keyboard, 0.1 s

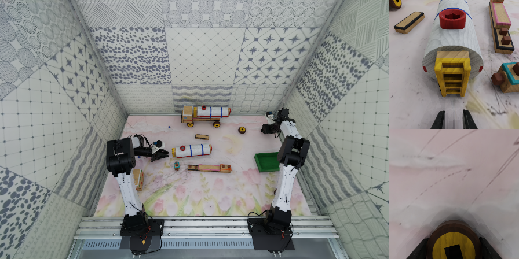R 514 876 704, -7 87 49, 99 0 13, 51. L -174 865 499, 90 42 11, 13 0 -99, 19. Camera 894, 0 78 63, 100 0 0

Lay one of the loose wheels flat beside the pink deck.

R> a8 r8 w3 k1 x41 L> x1
